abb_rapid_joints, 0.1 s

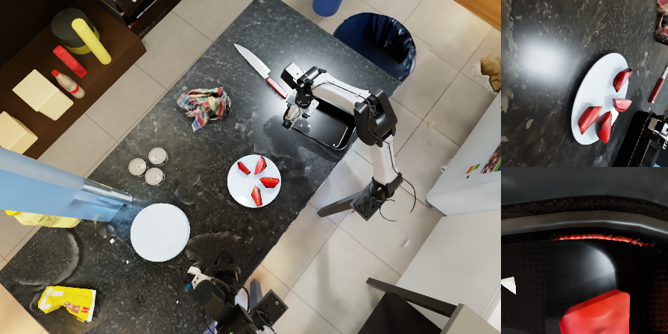R joints -3 127 96 -60 0 -103, 418 -335 24, -1 0 -100, 99 16 -1, 43. L joints -1 45 33 -36 29 -63, 233 225 163, 58 -50 -65, 51 -40 76, 19. Camera 213 137 1143, 16 -16 -97, -71 -71 0
T_ROB_R: MoveAbsJ [-3.4,127.2,96.4,-59.8,0.1,-103.0], vmax, fine, tool0;
T_ROB_R: g_MoveTo 42.9;
T_ROB_L: MoveAbsJ [-0.8,44.7,33.2,-36.2,29.4,-63.2], vmax, fine, tool0;
T_ROB_L: g_MoveTo 19.1;

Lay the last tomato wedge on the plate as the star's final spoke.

T_ROB_R: MoveAbsJ [-3.4,127.2,96.3,-59.7,0.1,-103.0], vmax, fine, tool0;
T_ROB_R: g_MoveTo 38.0;
T_ROB_L: g_MoveTo 19.8;
